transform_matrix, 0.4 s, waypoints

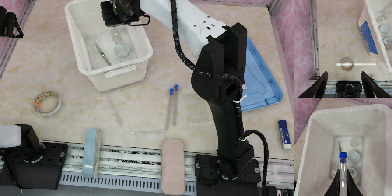R 400 88 202, 37 44 -82, 49 -84 -23, 14. L 266 348 267, 33 -1 -94, 0 -100 1, 70. Camera -100 -60 700, 43 3 -90, 8 -100 0
right matrix: 0.791 0.486 0.373 0.400 0.312 -0.843 0.438 0.088 0.527 -0.230 -0.818 0.202; gripper: 0.014
left matrix: 0.942 0.000 0.335 0.266 0.002 -1.000 -0.006 0.348 0.335 0.006 -0.942 0.267; gripper: 0.070

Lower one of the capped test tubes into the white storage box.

right matrix: 0.776 0.555 0.300 0.394 0.391 -0.797 0.460 0.136 0.495 -0.239 -0.835 0.121; gripper: 0.000
